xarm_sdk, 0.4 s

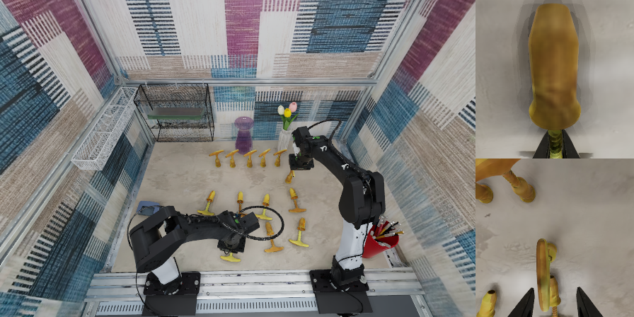R 440 -213 130, 30 -1 -95, 0 -100 1, 38. L 121 87 14, 0 1 -100, -19 -98 -1, 10. Camera -113 60 883, 63 0 -78, -1 -100 -1
right.set_servo_cartesian([439.6, -212.8, 129.7, 179.3, -17.5, -0.1])
right.set_gripper_position(352)
left.set_servo_cartesian([120.7, 86.5, 14.1, -179.5, 0.2, -11.2])
left.set_gripper_position(94)

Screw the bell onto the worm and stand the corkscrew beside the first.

right.set_servo_cartesian([381.0, -150.9, 207.7, 203.4, -42.7, -9.5])
right.set_gripper_position(359)
left.set_servo_cartesian([93.4, 96.2, 65.0, -179.9, 0.7, -8.6])
left.set_gripper_position(0)
